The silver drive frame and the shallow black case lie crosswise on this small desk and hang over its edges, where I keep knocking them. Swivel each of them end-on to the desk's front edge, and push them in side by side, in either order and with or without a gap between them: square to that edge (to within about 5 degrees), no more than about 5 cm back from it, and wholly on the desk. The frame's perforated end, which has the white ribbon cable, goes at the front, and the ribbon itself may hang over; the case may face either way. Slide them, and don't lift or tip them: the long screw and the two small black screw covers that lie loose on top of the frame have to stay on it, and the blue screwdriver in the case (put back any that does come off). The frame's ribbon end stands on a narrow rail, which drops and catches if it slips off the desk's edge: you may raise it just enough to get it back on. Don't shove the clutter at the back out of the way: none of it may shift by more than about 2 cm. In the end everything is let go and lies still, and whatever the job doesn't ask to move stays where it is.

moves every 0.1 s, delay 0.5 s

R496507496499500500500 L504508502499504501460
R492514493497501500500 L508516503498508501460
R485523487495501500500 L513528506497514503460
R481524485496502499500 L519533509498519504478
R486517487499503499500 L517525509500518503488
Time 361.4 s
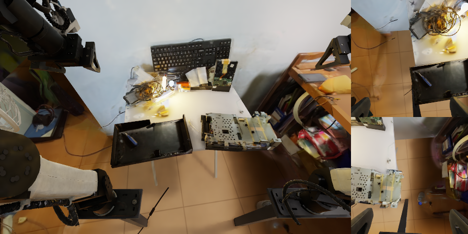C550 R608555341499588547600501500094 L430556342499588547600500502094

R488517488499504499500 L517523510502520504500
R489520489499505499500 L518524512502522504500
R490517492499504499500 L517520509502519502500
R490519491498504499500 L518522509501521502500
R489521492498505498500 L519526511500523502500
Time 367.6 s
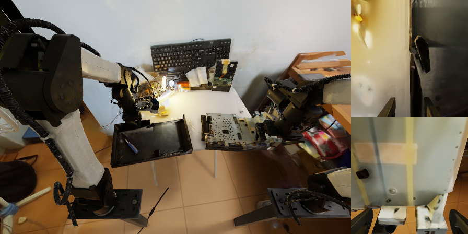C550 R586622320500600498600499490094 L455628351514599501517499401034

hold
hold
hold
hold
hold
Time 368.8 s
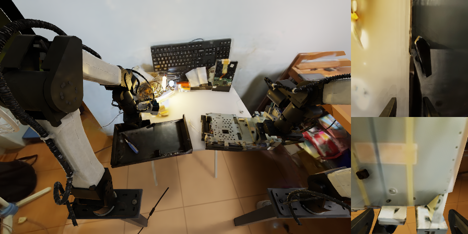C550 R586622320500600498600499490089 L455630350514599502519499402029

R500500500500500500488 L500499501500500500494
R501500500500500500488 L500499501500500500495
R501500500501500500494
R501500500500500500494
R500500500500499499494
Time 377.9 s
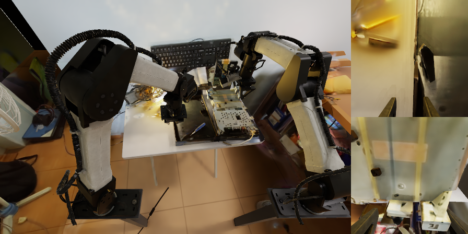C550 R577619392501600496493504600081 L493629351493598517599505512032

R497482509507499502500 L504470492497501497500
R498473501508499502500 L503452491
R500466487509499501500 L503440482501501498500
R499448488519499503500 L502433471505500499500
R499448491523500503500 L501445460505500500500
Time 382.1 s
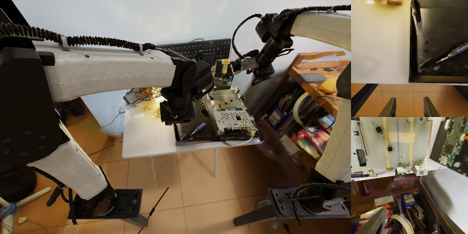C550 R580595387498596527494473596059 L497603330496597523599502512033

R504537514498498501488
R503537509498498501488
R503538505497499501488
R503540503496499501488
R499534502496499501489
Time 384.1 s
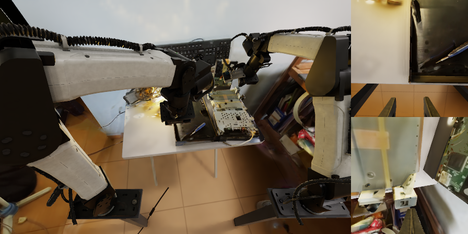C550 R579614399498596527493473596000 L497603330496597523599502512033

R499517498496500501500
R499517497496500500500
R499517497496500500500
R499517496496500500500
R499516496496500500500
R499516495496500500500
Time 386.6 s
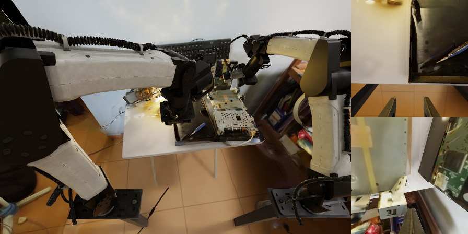C550 R580618403495596527494472596000 L497603330496597523599502512033

R512501479493499497500
R512500479492499497500
R512500479492499497500
R512499478492499497500
R511499478492500497500
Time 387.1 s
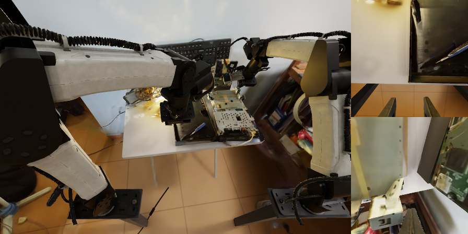C550 R580620404495595530494470595000 L497603330496597523599502512033

R510499479492500497500
R506497482493500498500
R502494485495499498500
R501493488496499499500
R500493492
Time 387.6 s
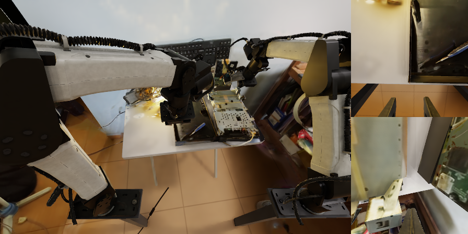C550 R581621404495596529494471595000 L497603330496597523599502512033

R499494496
R498494500
R498495503
R498495505
R498495505503500501500
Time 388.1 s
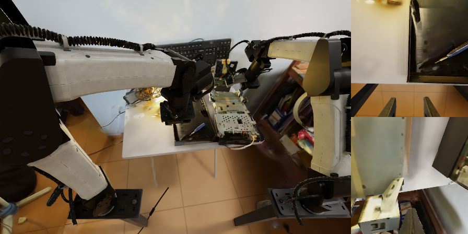C550 R584622400498597523493477597000 L497603330496597523599502512033

R498495505503500501500
R498495505503500501500
R498495505503500501500
R498496505
R498496505503500501500
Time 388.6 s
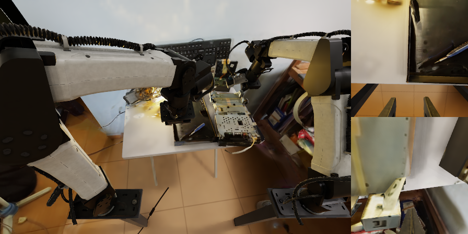C550 R584622398498598521492479598000 L497603330496597523599502512033

R498497506503500501500
R498497506503500501500
R498498506
R498498506
R499498506
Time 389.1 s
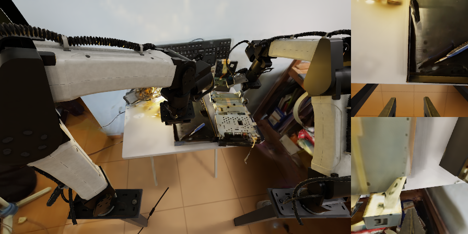C550 R584621398498598520492480598000 L497603330496597523599502512033

R499498506
R499499504
R499499504
R500499504
R500498504
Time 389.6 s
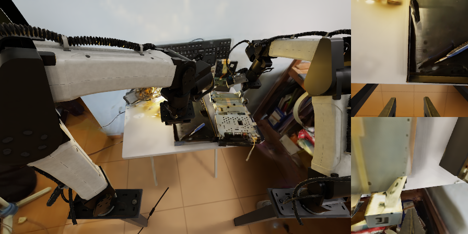C550 R584621397498598520492480598000 L497603330496597523599502512033

R500499503
R500499502
hold
hold
hold
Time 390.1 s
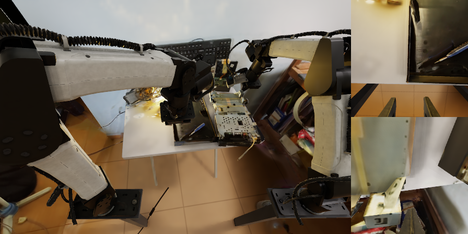C550 R584621398498598521492479597000 L497603330496597523599502512033

hold
hold
hold
hold
hold
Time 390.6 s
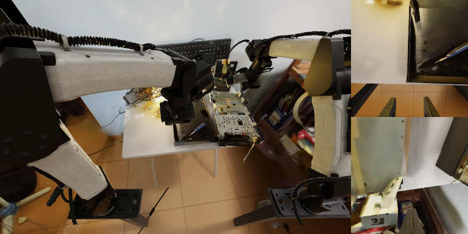C550 R584621398497598522492478597000 L497603330496597523599502512033

hold
hold
hold
hold
hold
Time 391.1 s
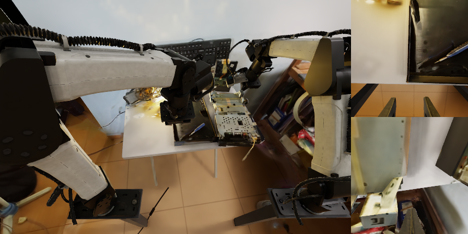C550 R584621398497598522492478597000 L497603330496597523599502512033

hold
hold
hold
hold
hold
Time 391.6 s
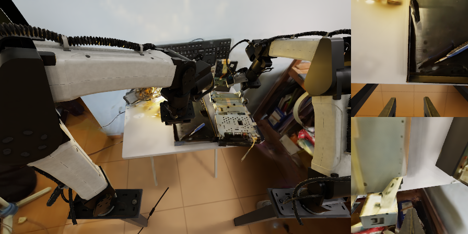C550 R584621398497597522492478597000 L497603330496597523599502512033

hold
hold
hold
hold
hold
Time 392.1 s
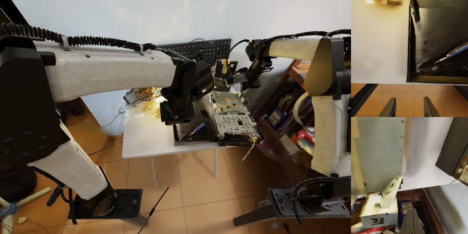C550 R584621398497597522492478597000 L497603330496597523599502512033

hold
hold
hold
R501495500500500500540
R502491499500500500540
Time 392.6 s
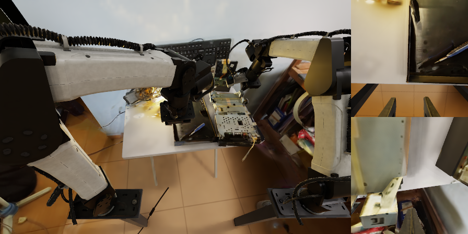C550 R584621398497597522492478597000 L497603330496597523599502512033

R503483496497501500540
R504481487491502499540
R502478482488504499540
R500485473483506499527
R496501465479507499511
R494512463478508499500
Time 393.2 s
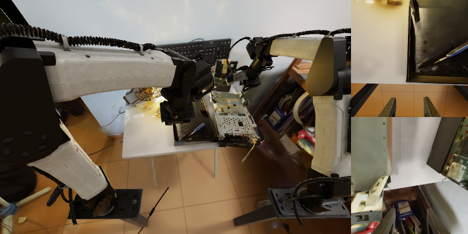C550 R583618400497597526493474596043 L497603330496597523599502512033

R494524465478507498500
R491530469479505498500
R491530474482504498500
R492529478484504498500
R493527480486504498500
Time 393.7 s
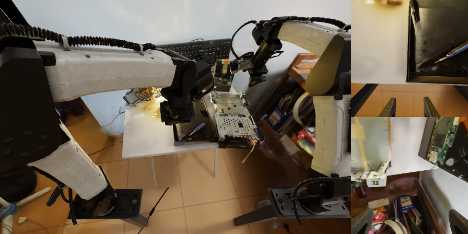C550 R584603398497597524497476597093 L497603330496597523599502512033

R494528481486503498500
R494529481486503498500
R494530480485503498500
R495530481486502498500
R496530483487502498500
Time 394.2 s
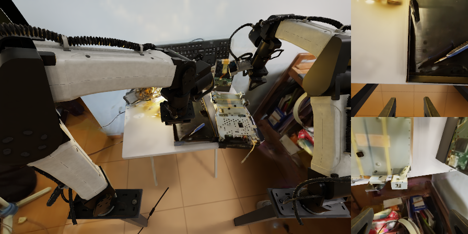C550 R581604391498599512502488599093 L497603330496597523599502512033

R497529484487501498500
R498528485488501498500
R498527486488501498500
R498527486488501498500
R498525488489500498500
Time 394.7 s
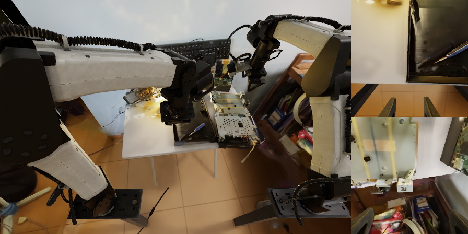C550 R580604389499600510504490599093 L497603330496597523599502512033

R499518491492500499500
R500507495496500499500
R501499499
R501497500
R501497501
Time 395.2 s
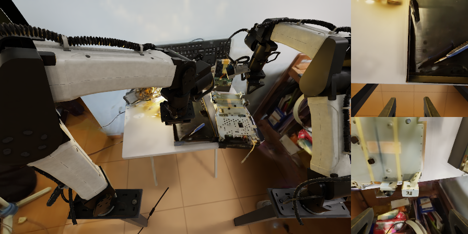C550 R579608388499600504504496600093 L497603330496597523599502512033

R500497502
R500497502
R500497502
R500497503
R500497503
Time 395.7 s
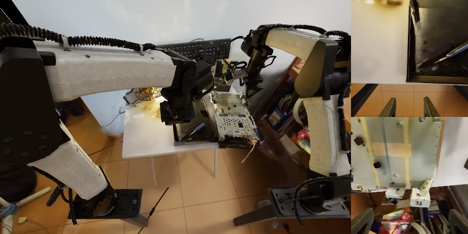C550 R579612385500600497504503600093 L497603330496597523599502512033

R501498502
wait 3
R501502497502500501500
R502503494503500502500
R503505494505500503500
R502496503511500505500
R500491511514501505500
R498494512512500505500
